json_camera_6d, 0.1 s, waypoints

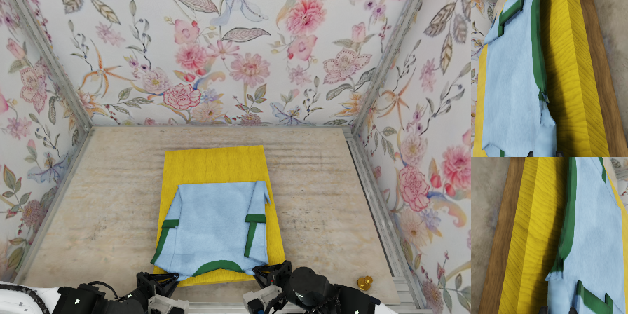R 58 305 744, -73 -9 68, -13 -95 -27, 12. L -157 315 730, 64 -19 75, -4 96 27, 12. Camera 877, 0 -64 -77
{"right": {"position": [0.058, 0.305, 0.744], "rotation": [-0.674, 0.282, -0.683, -0.129, -0.955, -0.268], "gripper": 0.012}, "left": {"position": [-0.157, 0.315, 0.730], "rotation": [0.767, 0.204, -0.608, -0.039, 0.961, 0.273], "gripper": 0.012}}

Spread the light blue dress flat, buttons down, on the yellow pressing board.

{"right": {"position": [0.056, 0.302, 0.741], "rotation": [-0.666, 0.278, -0.692, -0.114, -0.955, -0.274], "gripper": 0.008}, "left": {"position": [-0.157, 0.315, 0.730], "rotation": [0.765, 0.197, -0.613, -0.030, 0.962, 0.271], "gripper": 0.009}}
